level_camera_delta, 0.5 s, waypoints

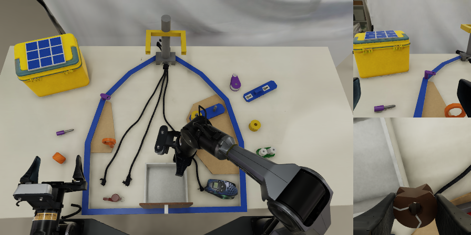R 52 759 223, -10 100 1, 26 2 96, 38. L -288 655 171, -6 9 99, 100 3 5, 99. Camera 857, 4 90 42, 100 -5 0

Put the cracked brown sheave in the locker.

R493508440501467503495
